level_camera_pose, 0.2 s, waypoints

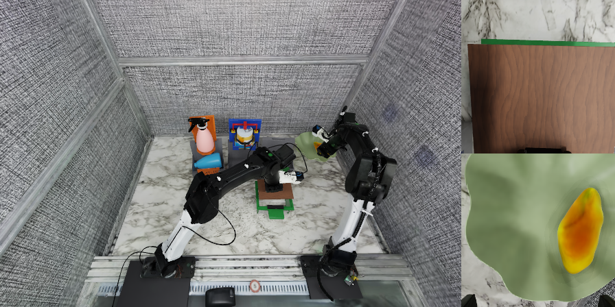R 466 716 656, -2 89 45, 75 -29 59, 81. L 181 716 432, 29 95 12, 0 12 -99, 24. Camera 856, -1 75 66, 100 2 0
R617679414498589545575471559081 L545679358529595512500512401024

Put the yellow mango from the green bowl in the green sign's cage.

R621684420496587549580474553082 L545679358529595512500512401000
